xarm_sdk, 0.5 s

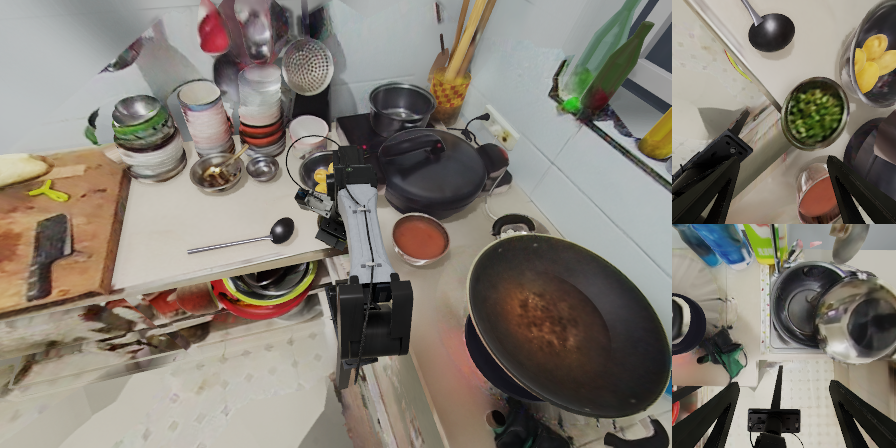R 276 -320 303, 45 2 -89, 2 -100 -1, 92. L 12 461 156, -5 33 -94, 61 76 24, 91. Camera -111 1 778, 15 60 -79, 97 -24 1
right.set_servo_cartesian([276.1, -320.1, 303.3, -179.5, -26.5, 0.9])
right.set_gripper_position(850)
left.set_servo_cartesian([12.5, 461.4, 156.1, 165.9, -14.1, 144.7])
left.set_gripper_position(839)

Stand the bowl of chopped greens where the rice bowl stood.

right.set_servo_cartesian([276.1, -320.0, 303.6, -179.5, -26.5, 0.9])
left.set_servo_cartesian([14.2, 466.9, 167.5, 164.1, -14.8, 145.1])
left.set_gripper_position(850)
